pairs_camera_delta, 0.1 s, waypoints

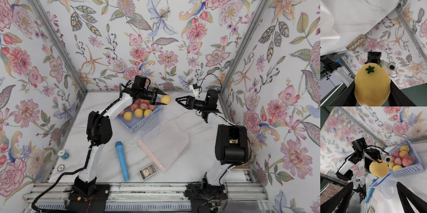R 108 -32 840, -95 -21 23, 22 9 97, 94. L 33 -40 871, 96 24 17, 22 -97 8, 51. Camera 880, 0 -64 -77

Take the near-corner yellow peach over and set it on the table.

R: position x=-2 y=-3 z=-2 rotation rx=+0.2 ry=-0.8 rz=-0.5 | L: position x=+6 y=-6 z=-13 rotation rx=+1.5 ry=+2.7 rz=+0.0 grip=-11
